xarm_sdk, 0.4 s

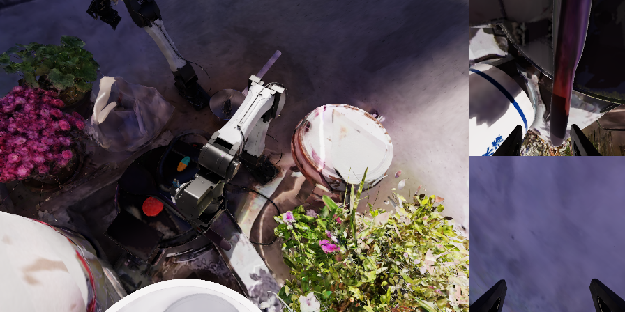R 134 -747 134, 13 -46 -88, -54 71 -45, 86. L 310 365 229, 40 23 -89, -84 -28 -46, 51. Camera 332 528 943, -28 -35 -89, -79 61 0
right.set_servo_cartesian([134.3, -747.2, 133.6, -152.8, -9.1, -147.4])
right.set_gripper_position(772)
left.set_servo_cartesian([309.8, 365.3, 229.0, -152.7, 4.4, -69.2])
left.set_gripper_position(456)

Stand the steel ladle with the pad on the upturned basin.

right.set_servo_cartesian([134.2, -746.7, 132.6, -153.0, -9.1, -147.4])
right.set_gripper_position(763)
left.set_servo_cartesian([308.8, 365.1, 231.0, -152.8, 4.5, -69.2])
left.set_gripper_position(465)
